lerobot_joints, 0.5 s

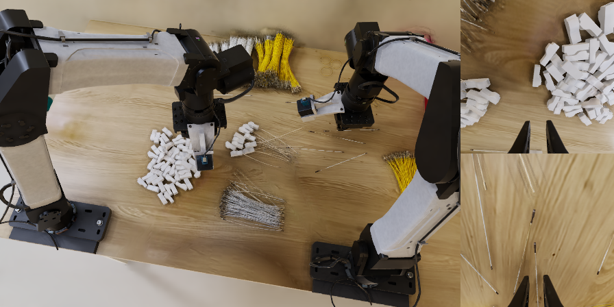R joints 10 104 67 -53 1 -91, 308 -255 34, -1 -1 -100, 98 19 -1, 17. L joints -51 108 78 -62 0 113, 213 52 59, -2 3 -100, -28 96 4, 19. Camera -102 -63 704, 40 6 -91, 16 -99 0
{"right_j1.pos": 10.5, "right_j2.pos": 104.2, "right_j3.pos": 66.5, "right_j4.pos": -53.1, "right_j5.pos": 0.8, "right_j6.pos": -90.5, "right_grip.pos": 18, "left_j1.pos": -50.7, "left_j2.pos": 108.4, "left_j3.pos": 78.4, "left_j4.pos": -62.3, "left_j5.pos": -0.2, "left_j6.pos": 112.8, "left_grip.pos": 20}

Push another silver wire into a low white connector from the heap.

{"right_j1.pos": 10.5, "right_j2.pos": 104.2, "right_j3.pos": 66.5, "right_j4.pos": -53.1, "right_j5.pos": 0.8, "right_j6.pos": -90.5, "right_grip.pos": 18, "left_j1.pos": -51.5, "left_j2.pos": 107.7, "left_j3.pos": 73.6, "left_j4.pos": -56.3, "left_j5.pos": -0.1, "left_j6.pos": 117.5, "left_grip.pos": 19}
